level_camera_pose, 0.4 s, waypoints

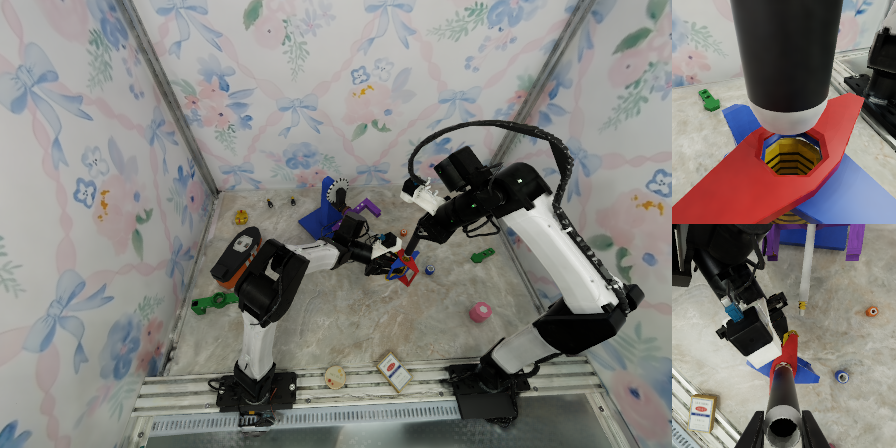R 208 533 402, -34 90 28, 68 2 73, 21. L 187 708 409, 94 27 -20, -21 0 -98, 29. Camera 859, 1 78 62, 100 -1 0
R552633350466590528568502573021 L547677352594527480479500402029

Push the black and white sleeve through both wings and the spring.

R552636350466590527568503573000 L547677352594527480479500402000
